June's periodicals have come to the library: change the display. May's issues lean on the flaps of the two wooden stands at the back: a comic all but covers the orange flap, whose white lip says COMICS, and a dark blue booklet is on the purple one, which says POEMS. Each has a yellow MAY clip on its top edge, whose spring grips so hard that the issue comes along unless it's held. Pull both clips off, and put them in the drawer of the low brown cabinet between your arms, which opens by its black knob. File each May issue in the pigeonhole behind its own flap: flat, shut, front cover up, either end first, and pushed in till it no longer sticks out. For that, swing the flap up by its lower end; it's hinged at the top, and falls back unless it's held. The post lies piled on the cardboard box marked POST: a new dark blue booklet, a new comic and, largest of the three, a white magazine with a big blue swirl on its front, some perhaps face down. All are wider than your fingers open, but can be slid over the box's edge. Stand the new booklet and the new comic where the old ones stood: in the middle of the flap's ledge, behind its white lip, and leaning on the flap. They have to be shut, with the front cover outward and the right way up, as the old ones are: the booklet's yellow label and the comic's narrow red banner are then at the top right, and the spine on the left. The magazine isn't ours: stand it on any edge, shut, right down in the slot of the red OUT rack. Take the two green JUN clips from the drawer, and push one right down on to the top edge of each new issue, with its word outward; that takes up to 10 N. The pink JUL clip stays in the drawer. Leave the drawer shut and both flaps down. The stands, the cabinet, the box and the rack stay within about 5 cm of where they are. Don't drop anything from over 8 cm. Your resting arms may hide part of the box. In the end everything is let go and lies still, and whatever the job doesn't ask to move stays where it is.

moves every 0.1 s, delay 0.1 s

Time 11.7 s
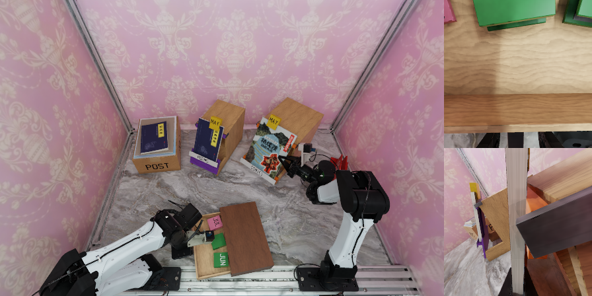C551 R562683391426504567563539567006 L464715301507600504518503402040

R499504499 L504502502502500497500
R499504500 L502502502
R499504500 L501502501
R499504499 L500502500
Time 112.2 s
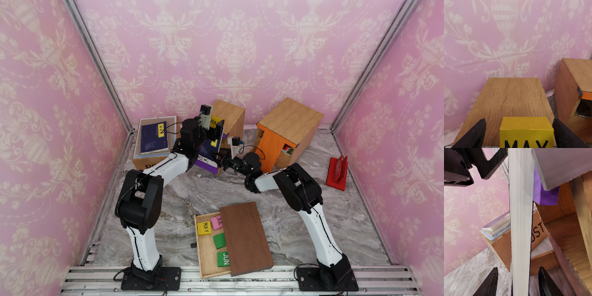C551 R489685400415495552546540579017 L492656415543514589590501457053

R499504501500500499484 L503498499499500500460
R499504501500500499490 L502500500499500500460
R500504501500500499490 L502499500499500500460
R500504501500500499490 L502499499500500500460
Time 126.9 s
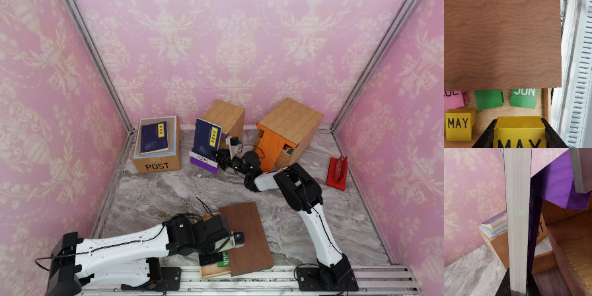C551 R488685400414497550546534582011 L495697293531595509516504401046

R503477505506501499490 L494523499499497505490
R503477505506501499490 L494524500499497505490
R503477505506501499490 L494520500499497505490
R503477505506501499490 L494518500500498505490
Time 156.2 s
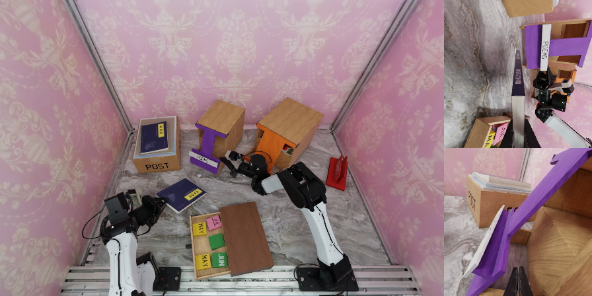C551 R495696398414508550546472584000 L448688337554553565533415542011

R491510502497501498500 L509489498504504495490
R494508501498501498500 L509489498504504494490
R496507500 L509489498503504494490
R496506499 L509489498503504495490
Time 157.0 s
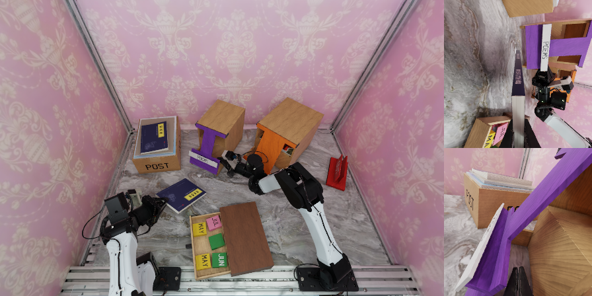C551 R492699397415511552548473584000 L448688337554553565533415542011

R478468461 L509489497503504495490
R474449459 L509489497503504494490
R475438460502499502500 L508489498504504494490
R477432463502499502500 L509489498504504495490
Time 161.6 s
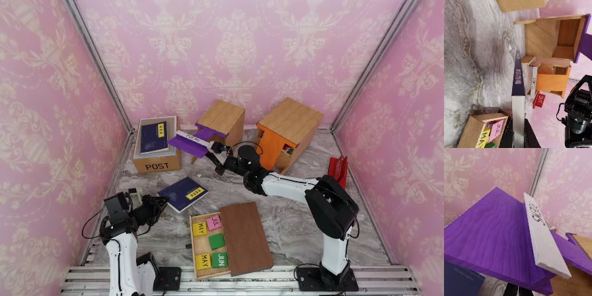C551 R480660377415511551547473584000 L449686337557550565532413539011

L503499499
L503499499
L503499499
L502499499
L502499499
L502499499
L503499499
L504496514505502496490
L506493528509503494490
L506491538512504493490
L507492542514504493490
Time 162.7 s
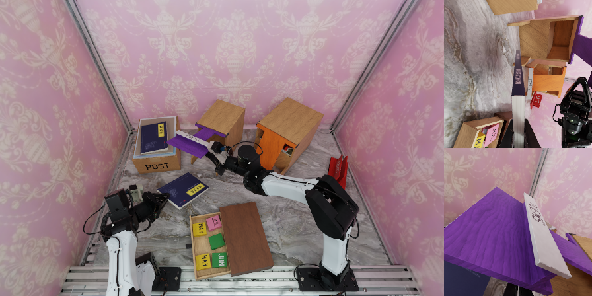C551 R480660377415511551547473584000 L450684343560545566529411535011

L506488545517503493490
L507484544519502494490
L507480545521502494490
L508479543522501494490
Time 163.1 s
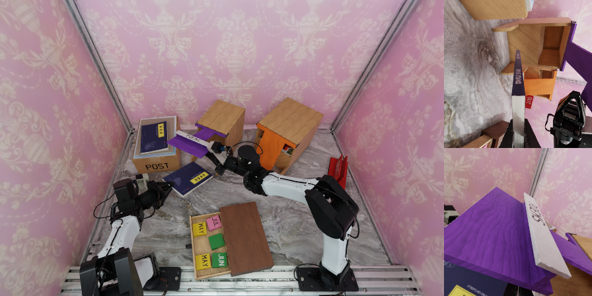C551 R480660377415511551547473584000 L452685356565534568522406526011

L507479538521501494490
L505478528519500496490
L503477523518499497490
L503477521517499498490
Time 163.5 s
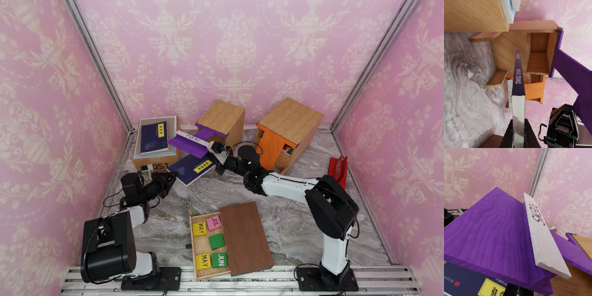C551 R480660377415511551547473584000 L454684366568522570516402515011

L503481520515499498490
L501483519513498498490
L500483516512498499490
L500485514511497499490
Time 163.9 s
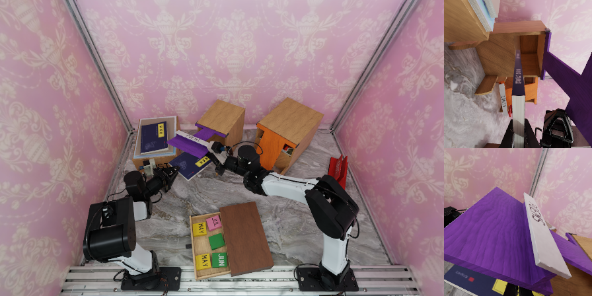C551 R480660377415511551547473584000 L455682371570514570513401507011

L500487513510497499490
L500489513509497499490
L499490513509497499490
L498490510508496499490
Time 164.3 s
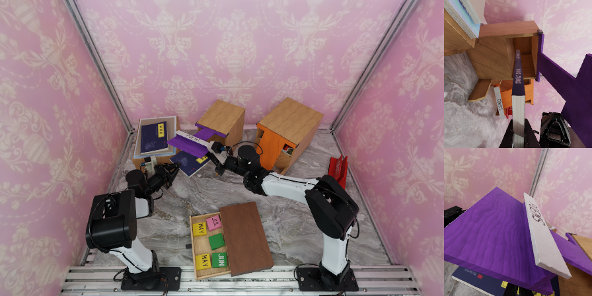C551 R480660377415511551547473584000 L456680374571509570512401501011

L497491506507496500490
L497492504505496500490
L497494503504496501490
L497495503504496501490
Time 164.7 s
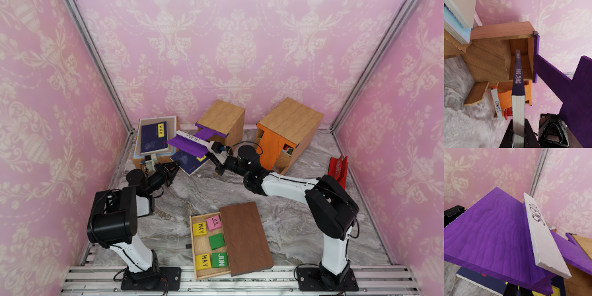C551 R480660377415511551547473584000 L456679375571507570511401499011

L497495503504496501490
L497495503504496501490
L497495503504496501490
L497495503504496501490
L498496503503497500490
L498498501502498500490
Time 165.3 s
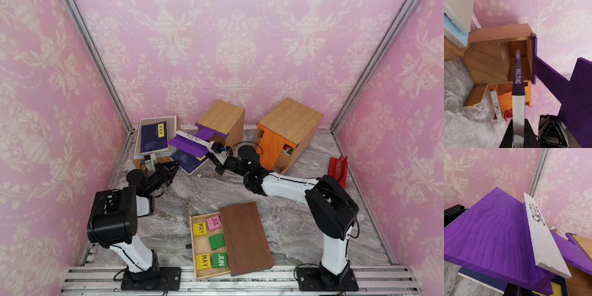C551 R480660377415511551547473584000 L456678375569506572512401497011

hold
hold
L499502500
L499503500
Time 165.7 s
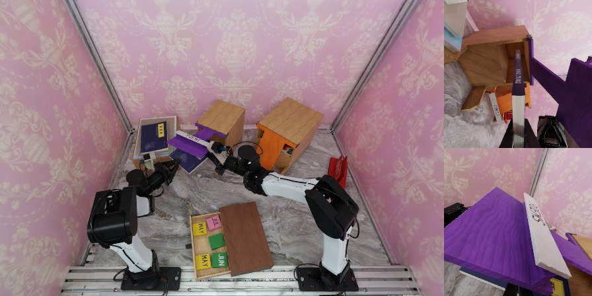C551 R480660377415511551547473584000 L456678376569505572512401495011

L500503500
L500503500
L500503500
L500503500
L500503499
L500503499
L500503499
L500503499
L500503499
L500503499
L500503499
L500503499
L500502499
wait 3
L502501502
L503501504
L505501507
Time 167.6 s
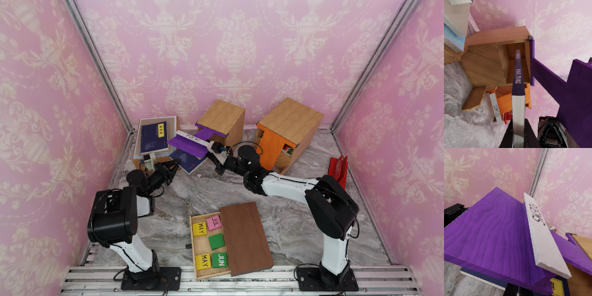C551 R480660377415511551547473584000 L456678376569505572512401496011

L505499509501500500490
L504496511
L503494512503499500490
L503492513504498500490
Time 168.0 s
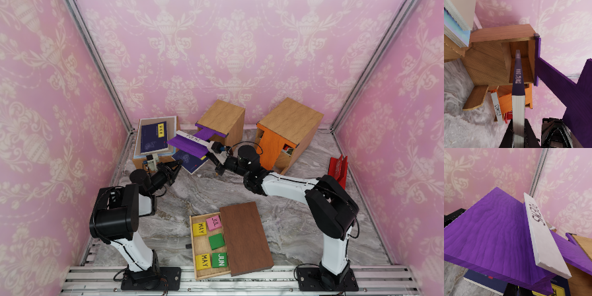C551 R480660377415511551547473584000 L458680377569506572511401498011

L503492512504498500490
L503493513504497500490
L502492513504496500490
L502493514503495500490
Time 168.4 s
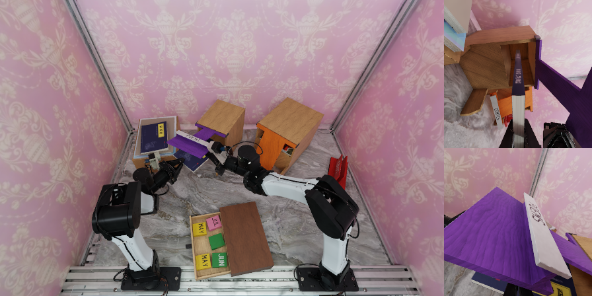C551 R480660377415511551547473584000 L460681380568506573511401498011

L501493514503495501490
L501493514503496501490
L502494513503496501490
L503495513503497501490
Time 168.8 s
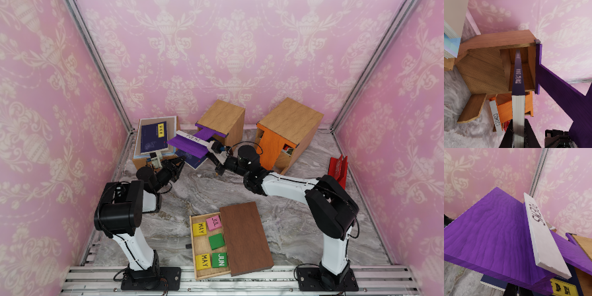C551 R480660377415511551547473584000 L461681383565505576511401497011

L504495512502498501490
L502494510503498501490
L500493508503499501490
L499495506
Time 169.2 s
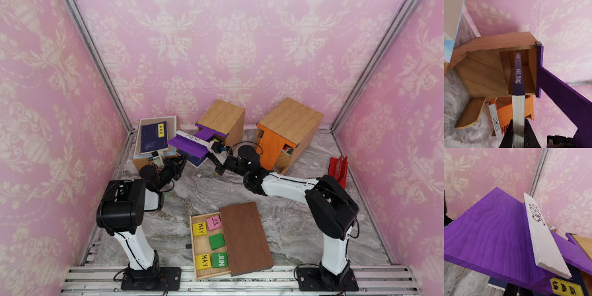C551 R480660377415511551547473584000 L462681384564505577511401498011

L499494505
L499494505
L499493505
L499493505
L499493505
L499493505
L499493505
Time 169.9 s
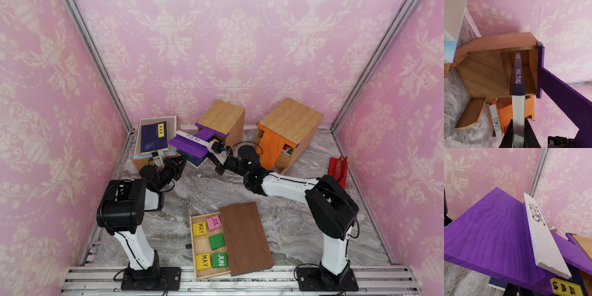C551 R480660377415511551547473584000 L462681385564505577511401497011

L499495504
L499498502
hold
hold
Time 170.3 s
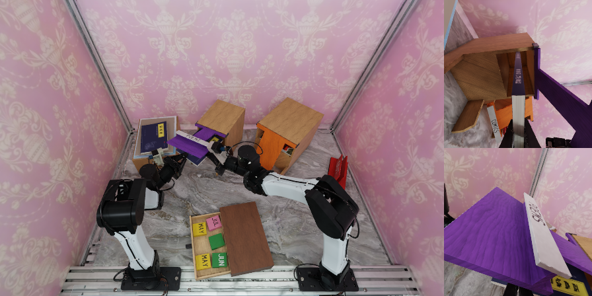C551 R480660377415511551547473584000 L462679385564504577511401496011

L510500509501496500490
L522501517501493500490
L529501525501490500490
L528500529501489499490
L522501533501488499490
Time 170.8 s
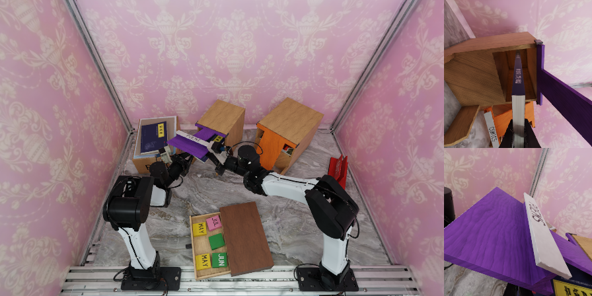C551 R480660377415511551546473584000 L471680392559503580511401495011

L522503534500489499490
L520505536500492499490
L518506538500494499490
L512506531500496499490
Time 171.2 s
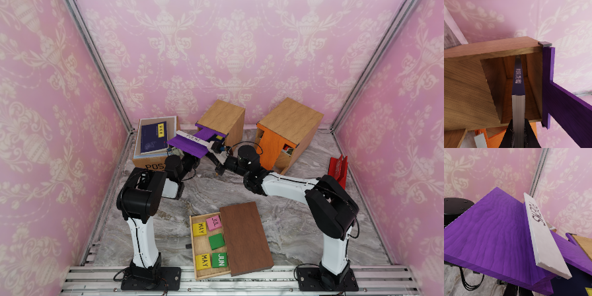C551 R480660377415511551546473584000 L480680404554500584511401493011

L512510530497498497490
L514513529494499495490
L515513528492500494490
L515514523492500494490
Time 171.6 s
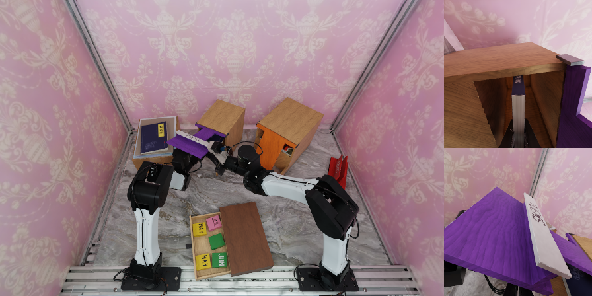C551 R480660377415511551546473584000 L484682414553500585508400495011

L511512518492499494490
L509510515493499495490
L506508509494500496490
L504505504496500497490
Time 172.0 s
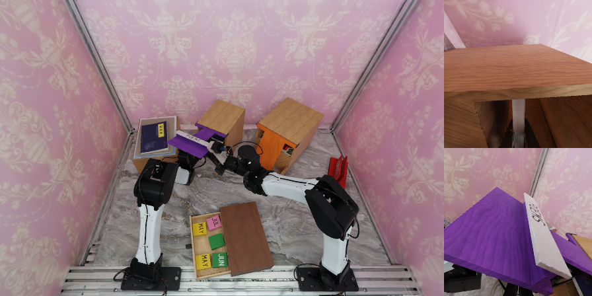C551 R480660377415511551546473584000 L487684419553502585505400500011

L502504500497500498514
L502504500498500498512
L502503500498500498510
L502503500
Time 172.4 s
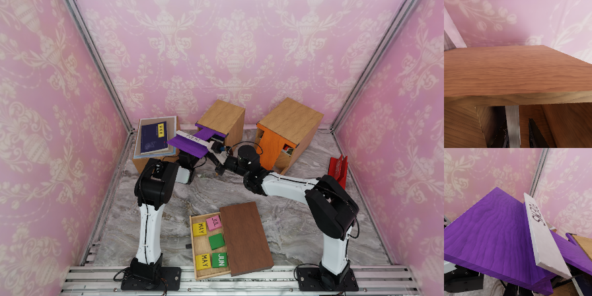C551 R480660377415511551546473584000 L487684420552503585504400500022

L502503499
L502504499
L509504492498506499500
L516504485498510499500
L521505479498514499500
L524505473498517499500
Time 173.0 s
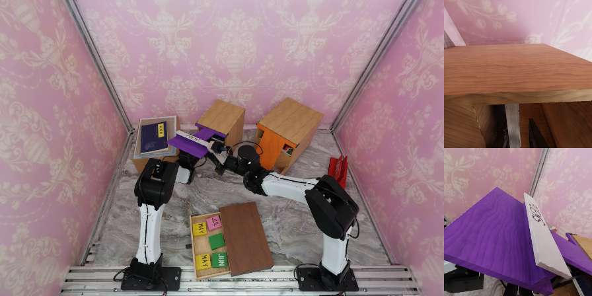C551 R480660377415511551546473584000 L488684419555502583504400500022

L526505469498518499500
L527503467498519499500
L526502465497519499500
L525502464497519500500
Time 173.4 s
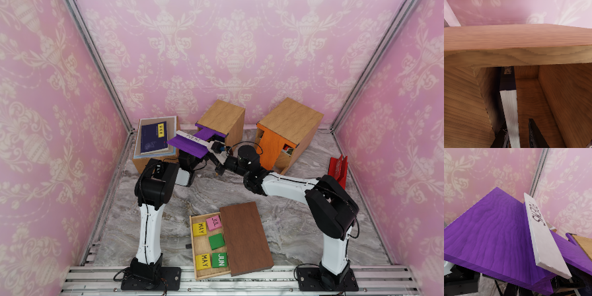C551 R480660377415511551546473584000 L492686413565502576504400499022

L523502464496518500500
L521500465497517500500
L513499468497513499500
L507498471497509499500
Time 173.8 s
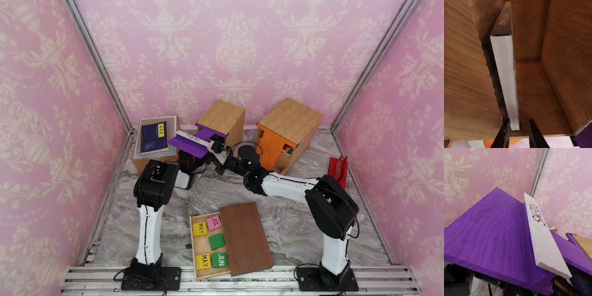C551 R480660377415511551546473584000 L496687406574503567504400499022

L500497476497505499500
L497495481498503499500
L496494484
L495495485498501499500
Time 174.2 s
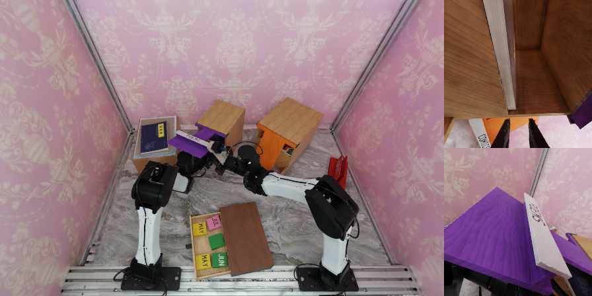C551 R480660377415511551546473584000 L496686401575503566504400499022

L495497485
L495497486
L496497490
L497498492
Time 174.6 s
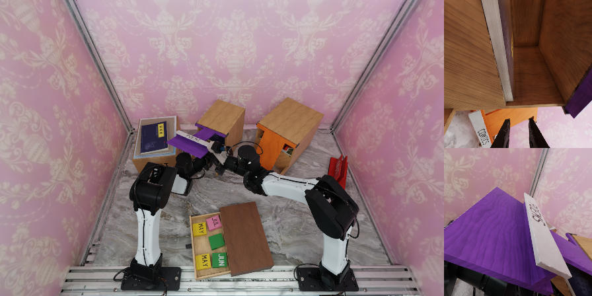C551 R480660377415511551546473584000 L495685399576502566504400499022

L497499493
L497500493497501499500
L497500493497501499500
L497500493497501499500
L497501493497501500500
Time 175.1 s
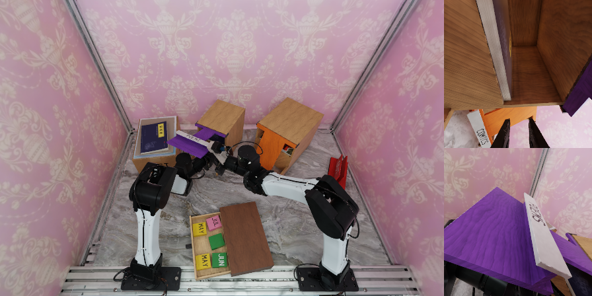C551 R480660377415511551546473584000 L495685399576502566504400498022

L497501493496501500500
L497501493496501500500
L497501493496501500500
L497502494496501500500
L497503493496501500500
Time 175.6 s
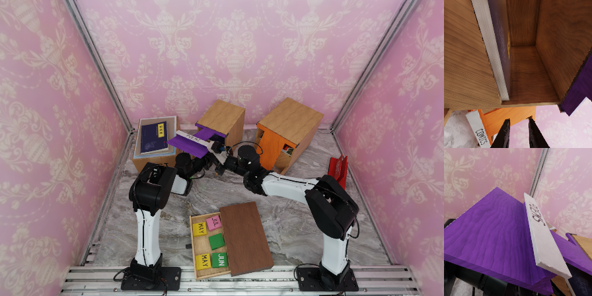C551 R480660377415511551546473584000 L495684398575501566504400498022

L498503495496501500500
L499504496496501500500
L499504496496501500500
L499504496496501500500
L499504496496501500500
L499504496496501500500
L499504496496501500500
L499503496497501500500
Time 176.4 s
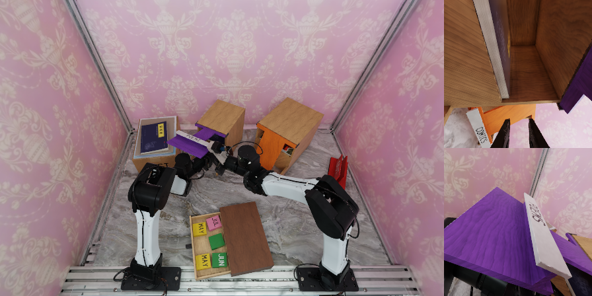C551 R480660377415511551546473584000 L495684397576502565504400499022

L499503498
L499502499
L500502499
L500502500
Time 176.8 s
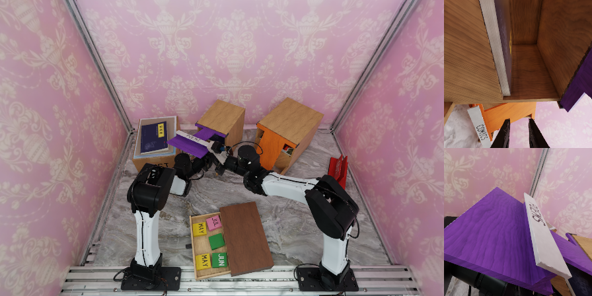C551 R480660377415511551546473584000 L495685397576503565504400500022

hold
L494503506502495505492
L489505512505491511492
L484505518508487516489
L481504522511484518493
L479504525512483520490
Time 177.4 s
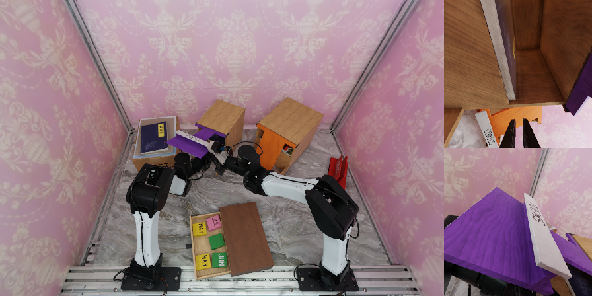C551 R480660377415511551546473584000 L492687399571508570514401497006

L479502527513482521494
L478501527513482521500
L478502527513481522500
L483503520510486516500
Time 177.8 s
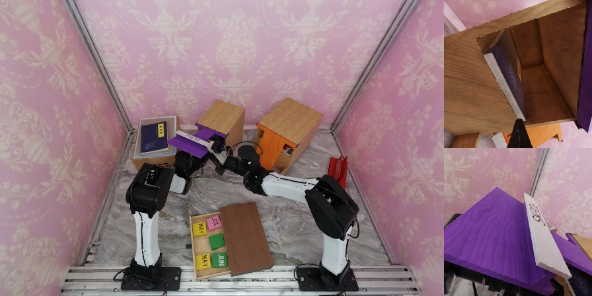C551 R480660377415511551546473584000 L487687406557511581533406489000

L489505514506490511500
L496507512503494507500
L500507513501496505500
L503508515501498504500
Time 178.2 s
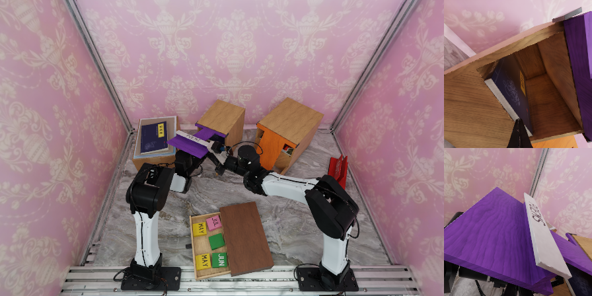C551 R480660377415511551546473584000 L485686409551509585540409486000

L504511515500498503500
L505516514498498503500
L506518513497498503500
L505517513497498503500
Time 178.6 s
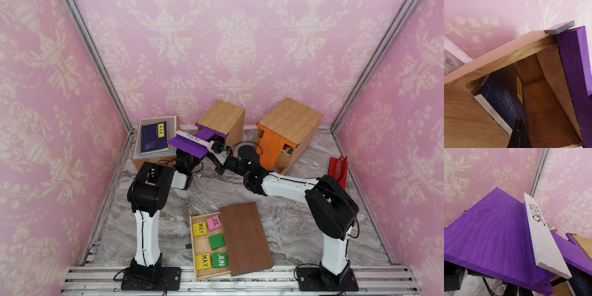C551 R480660377415511551546473584000 L485684412550508586540410485000

L506516513498499503500
L505517510498499503500
L505517507498499503500
L504517505498499503500
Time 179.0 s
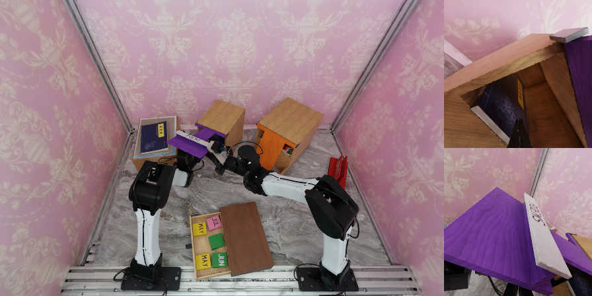C551 R480660377415511551546473584000 L485684414550509586540410486000

L504516504498499503500
L499513494498499503500
L494511487498499503500
L491509481499499503500
